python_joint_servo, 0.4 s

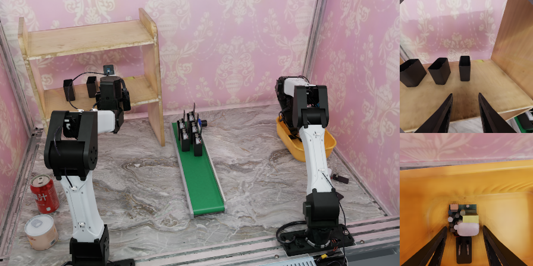R joints -10 145 126 -69 24 82, 477 -460 19, -4 -41 -91, -100 5 2, 64. L joints -13 95 64 18 -15 -3, 507 226 255, 98 3 -20, 2 -100 0, 46. Camera -587 152 852, 80 -16 -58, -20 -98 0
right.servo_j([-0.167, 2.525, 2.203, -1.203, 0.422, 1.425])
right.gripper.move(0.064)
left.servo_j([-0.230, 1.652, 1.117, 0.321, -0.257, -0.049])
left.gripper.move(0.046)

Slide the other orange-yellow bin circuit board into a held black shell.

left.servo_j([-0.222, 1.723, 1.198, 0.328, -0.225, -0.041])
